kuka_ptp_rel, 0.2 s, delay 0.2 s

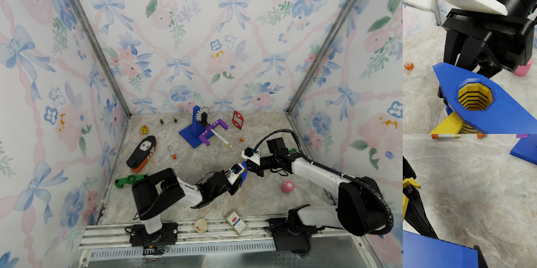R joints 15 76 39 -22 -44 -45, 249 -116 120, 18 77 -61, 96 -27 -5, 8. L joints -65 99 32 51 -6 -2, 203 -90 123, 50 -83 -27, -85 -52 3, 29. Camera -123 113 859, 62 -3 -78, -5 -100 1

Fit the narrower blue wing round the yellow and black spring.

R: PTP_REL {A1 -0.23, A2 -0.21, A3 -0.04, A4 -0.36, A5 -0.15, A6 -0.32}
R: GRIP(19.8)
L: PTP_REL {A1 0.42, A2 -0.33, A3 0.37, A4 -1.05, A5 0.38, A6 0.16}
L: GRIP(0.1)
